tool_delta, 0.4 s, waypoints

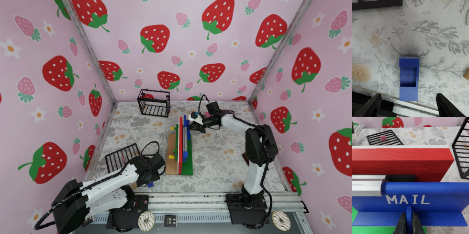R 87 728 496, -87 50 1, 1 1 100, 7. L -147 823 222, -5 99 11, 93 1 36, 70. Camera 878, 0 78 62, 100 0 0

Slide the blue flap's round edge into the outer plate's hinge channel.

R500453501500500500493 L500500500500500500499
